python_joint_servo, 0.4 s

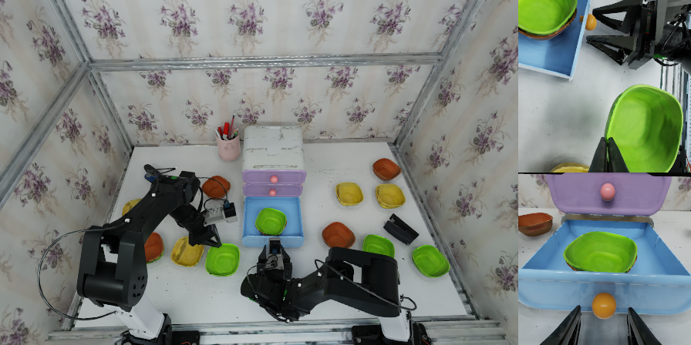R joints 73 117 45 23 68 47, 252 -5 36, 96 -3 -27, -3 -100 1, 47. L joints -11 95 71 -71 34 64, 241 161 112, -22 -53 -82, -92 -18 36, 4. Camera -129 51 877, 64 -2 -77, -3 -100 0
right.servo_j([1.279, 2.040, 0.781, 0.394, 1.193, 0.820])
right.gripper.move(0.047)
left.servo_j([-0.193, 1.650, 1.235, -1.243, 0.586, 1.125])
left.gripper.move(0.004)

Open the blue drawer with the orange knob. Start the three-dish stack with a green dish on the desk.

right.servo_j([1.271, 2.005, 0.771, 0.371, 1.180, 0.807])
right.gripper.move(0.048)
left.servo_j([-0.201, 1.636, 1.164, -1.190, 0.572, 1.154])
left.gripper.move(0.000)
